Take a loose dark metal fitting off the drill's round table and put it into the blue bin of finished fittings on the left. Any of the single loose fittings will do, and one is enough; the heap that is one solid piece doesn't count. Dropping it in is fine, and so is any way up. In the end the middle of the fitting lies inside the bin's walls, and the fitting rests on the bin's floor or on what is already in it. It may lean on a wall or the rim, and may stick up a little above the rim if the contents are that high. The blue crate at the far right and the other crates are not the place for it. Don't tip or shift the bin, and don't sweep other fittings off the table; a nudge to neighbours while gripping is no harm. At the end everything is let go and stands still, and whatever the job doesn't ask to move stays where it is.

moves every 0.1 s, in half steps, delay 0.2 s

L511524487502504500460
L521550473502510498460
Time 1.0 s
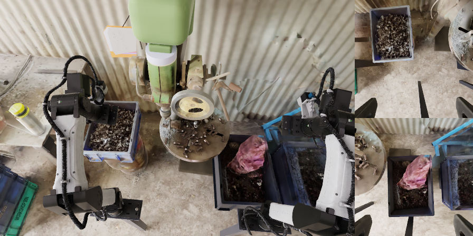C557 R609656346502587549600502492094 L434656357504589546600501491094

L528566463506514497460
L525532475512512499473
L534524484518516498483
L541532489520520496500
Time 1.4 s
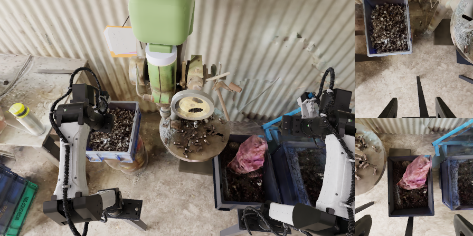C557 R609656346502587549600502492094 L436668350505591541599500489032

L548556478516522496500
L537532488514518496500
L542526493516518496500
L546532495517518494500
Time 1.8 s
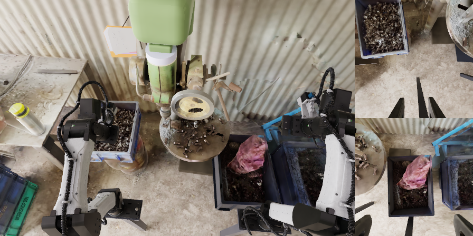C557 R609656346502587549600502492094 L441677345508590543598500482028

L556554481515520492500
L541532487513512492500
L544526497515510492500
L550530500515510492500
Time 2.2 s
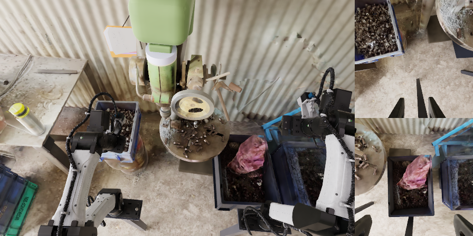C557 R609656346502587549600502492094 L446685342512589544596500474028

L559550491513512492500
L540530495511506495500
L541526503513504494500
L547526509515504494500
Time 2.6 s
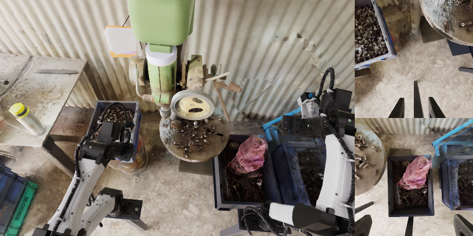C557 R609656346502587549600502492094 L454693339519588544593498464028

L563544503515508494500
L543526505513502492500
L546518515515500492500
L557516520517500490500
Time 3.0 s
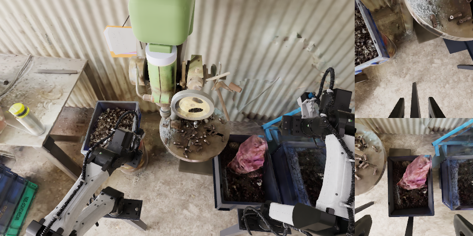C557 R609656346502587549600502492094 L463701336522587543590498457028

L572532516515506490500
L552524514511502493500
L555520522511500493500
L565516527513502490500
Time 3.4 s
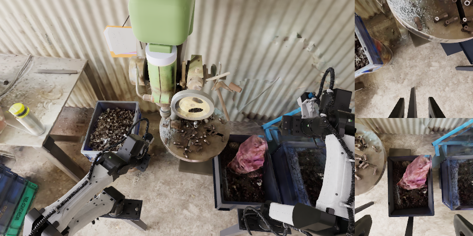C557 R609656346502587549600502492094 L471706336527585545587498451028

L583524525515506490500
L561514521513502490500
L563510527513502488500
L572504532515504486500
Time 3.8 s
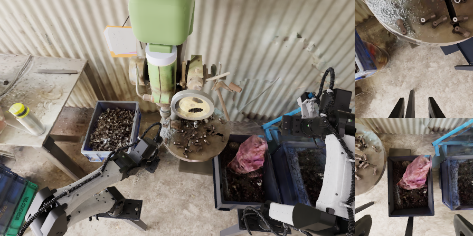C557 R609656346502587549600502492094 L480713337529585544585499447028

L588512530513508488500
L569502524513506490500
L574490532515506486500
L585482541514506484500
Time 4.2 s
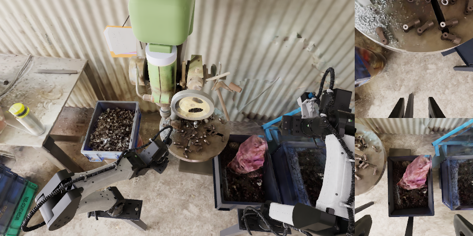C557 R609656346502587549600502492094 L489718338531584544582500442028

L602486545515510486500
L583478537515508486500
L585472539516508484500
L589472542515510486500
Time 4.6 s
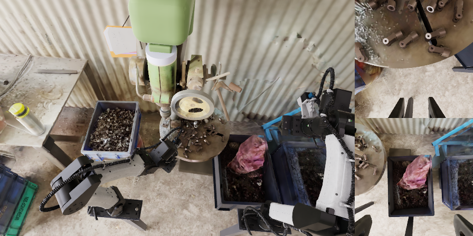C557 R609656346502587549600502492094 L499722341534584543579500439028

L604476546515514486500
L583474537513512488500
L576472530513512488500
L571474526511514491500
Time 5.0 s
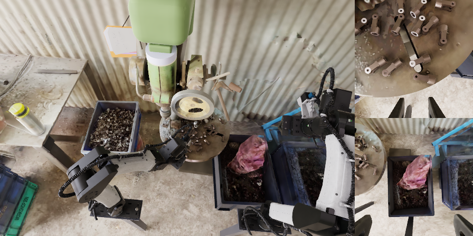C557 R609656346502587549600502492094 L510722346538581544577499436028

L573476526509514491500
L567480523509514491500
L554480516507512491500
L550480512507512493500
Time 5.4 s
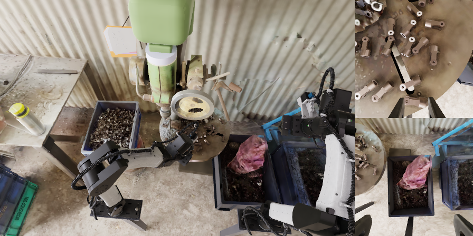C557 R609656346502587549600502492094 L517721350540580545575500433028

L545480509507512493500
L547480509507512491500
L545482509505512493500
L545482509505512493500
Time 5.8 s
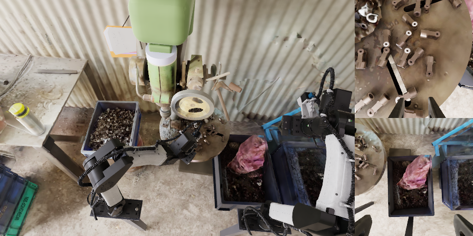C557 R609656346502587549600502492094 L521721352542579545573501432028

L546480511505512491500
L539482506503510494500
L534484502503510494500
L530484503503508494500
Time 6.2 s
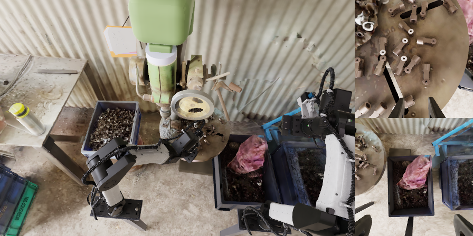C557 R609656346502587549600502492094 L523720353543578545572501430028

L526486499503508494500
L526488499503508494500
L526488499503508494500
L524488501503506494500
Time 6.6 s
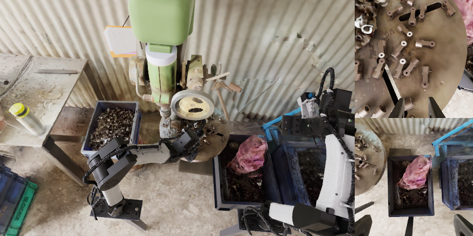C557 R609656346502587549600502492094 L524720353544578545571501430028

L518488502504504496500
L510492503
L502498502
hold
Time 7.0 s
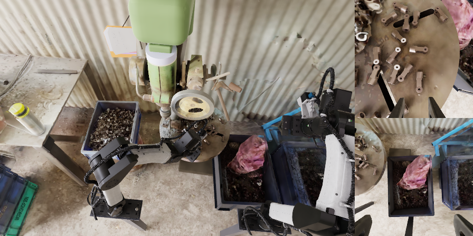C557 R609656346502587549600502492094 L527718353547576545569500428028

hold
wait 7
L509516507
L517526512
L519526512
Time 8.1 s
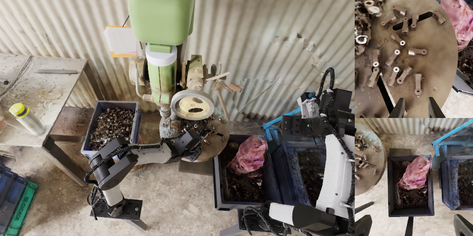C557 R609656346502587549600502492094 L528718354547576545569500428028

L522516514
L522504514503500494500
L522502516503500494500
L519506512504500496500
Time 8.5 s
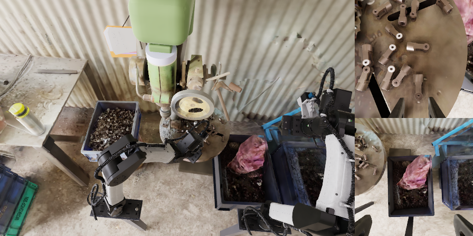C557 R609656346502587549600502492094 L529725354545578543569501428028

L517504510
L515504510
L515504508
L513504509
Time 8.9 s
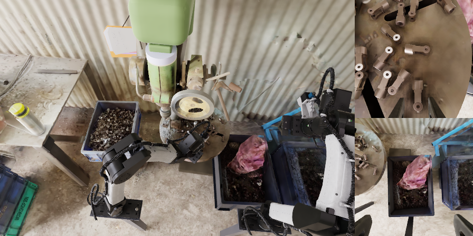C557 R609656346502587549600502492094 L530728355545578544569500428028

L511500509
L509500505
L506500503
L504500504
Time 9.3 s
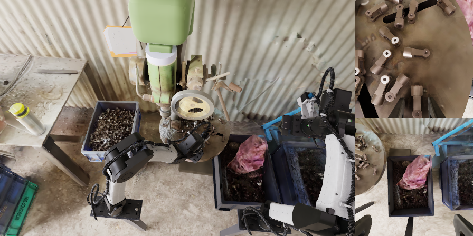C557 R609656346502587549600502492094 L531729356547576545569500428028

hold
hold
hold
hold
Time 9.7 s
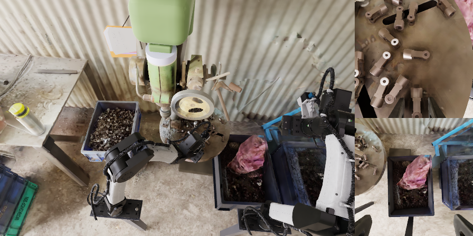C557 R609656346502587549600502492094 L532729356547576545569500428028

hold
hold
L500500498500500500471
L498500498500500500471
L498500498500500500490
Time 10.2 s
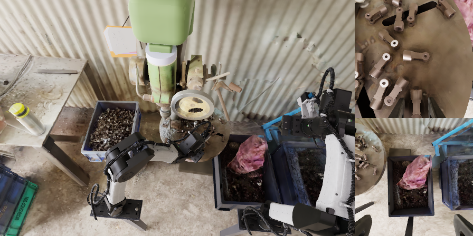C557 R609656346502587549600502492094 L532729357547576545569500428019

L498500498500500500490
L498500498500500500490
L496482498500496500490
L496464496500494500490
L483446492500490500490
L470430485500488500490
L445422480500482498490
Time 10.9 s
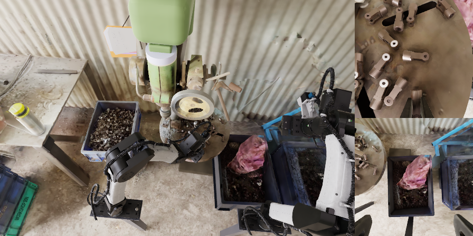C557 R609656346502587549600502492094 L532728356546577544569500427010

L423430477502478496490
L423460477498480500490
L409488476496478504490
L403498481496478504490
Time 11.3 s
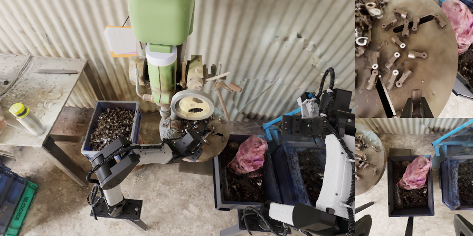C557 R609656346502587549600502492094 L528718353547575547571499430010

L387496479496476504490
L414488490500478500490
L413488500502476500490
L405496501500476500490
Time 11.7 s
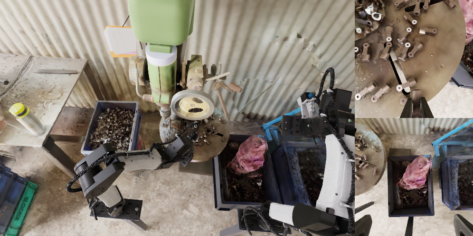C557 R609656346502587549600502492094 L515717348543576549575500434010

L387502497500474500490
L411498498500478500490
L415500500500480500490
L409506500498480500490
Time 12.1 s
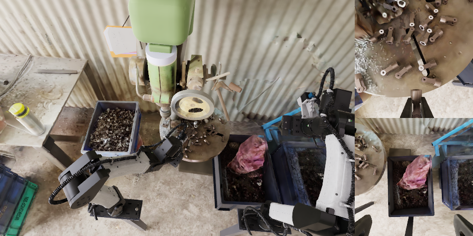C557 R609656346502587549600502492094 L503717348539576552580500440010

L389512501498476502490
L417508497498482500490
L423510499498488502490
L420516501498488502490
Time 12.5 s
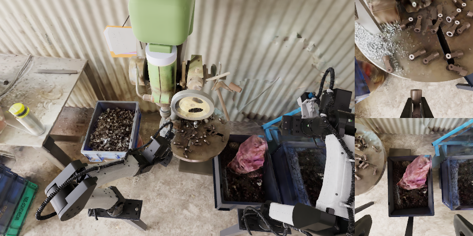C557 R609656346502587549600502492094 L492717349534575556586500448010

L402520503498486502490
L427516496498492500490
L436516501498494500490
L432520506498494500490
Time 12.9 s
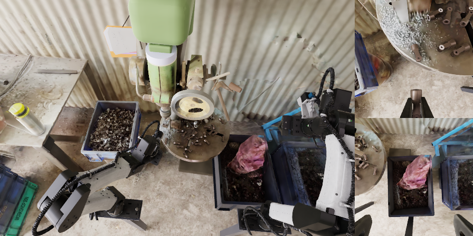C557 R609656346502587549600502492094 L478719351528575560590500457010

L415526514498490500490
L441516509502494498490
L451512516506498495490
L451512526507498495490
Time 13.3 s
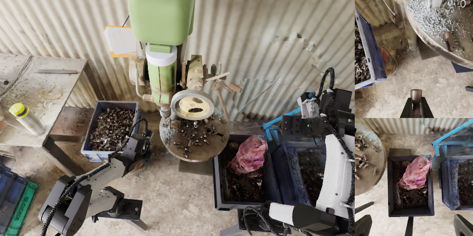C557 R609656346502587549600502492094 L467723353522578558593501463010

L434522536507492495490
L452520524506496497490
L461520527508498497490
L458520535510496497490
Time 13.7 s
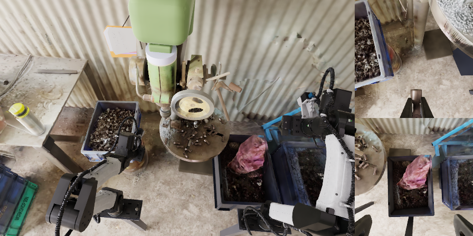C557 R609656346502587549600502492094 L457727357519578559595500469010

L441530543508492497490
L456518535508494497490
L461512543512496497490
L460510555516494496490
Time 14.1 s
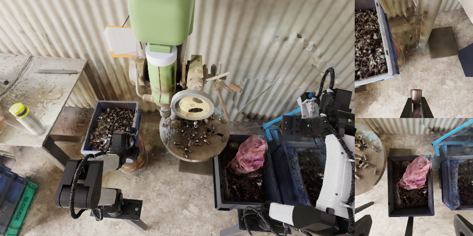C557 R609656346502587549600502492094 L449733360516580558597500474010

L445520563514490496490
L458506555516492498490
L461504561518494498490
L457510563518492498490
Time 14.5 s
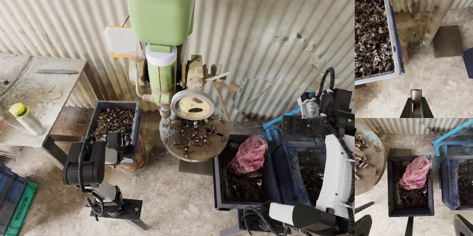C557 R609656346502587549600502492094 L441741364513581557598498480010

L445526567514488498490
L458514551514492498490
L460514553514492500490
L458518555514492500490
